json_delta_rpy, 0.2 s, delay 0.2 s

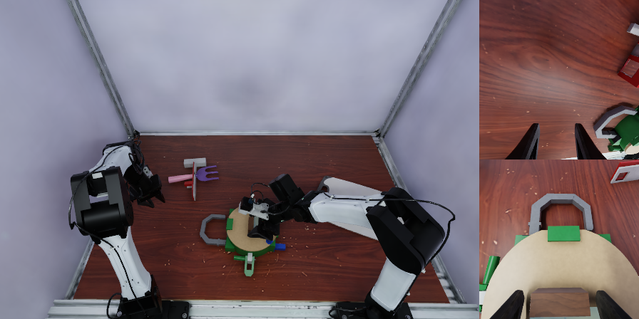R 252 27 74, 5 70 -71, 100 -8 -1, 67. L 335 351 77, -4 -26 -97, 36 -90 22, 37. Camera -155 47 862, 66 2 -75, 1 -100 -2

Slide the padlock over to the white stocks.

{"right": {"position": {"x": -0.2, "y": -0.2, "z": 0.6}, "rotation": {"roll": 0.0, "pitch": 0.1, "yaw": -0.1}, "grip": 0.04}}
